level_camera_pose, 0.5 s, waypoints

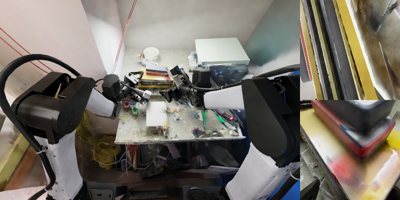R 87 501 404, -63 48 61, 71 2 71, 92. L -50 468 442, 58 15 80, -26 96 1, 50. Camera 516, 0 84 55, 100 1 0
R522625351437548561571502571092 L488617360558515580474596501050

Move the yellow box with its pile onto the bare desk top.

R527625350445551566577500564092 L486619361555517581474596498044
